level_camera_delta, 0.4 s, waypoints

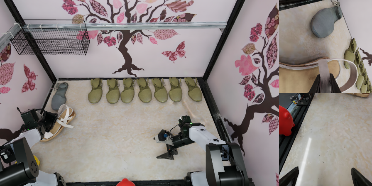R 97 802 305, -84 54 -9, -10 1 100, 94. L -483 793 484, -1 60 80, 49 -70 52, 17. Camera 884, 0 77 64, 100 -1 0

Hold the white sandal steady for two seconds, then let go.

R501500500499500501501 L508500492498547502483
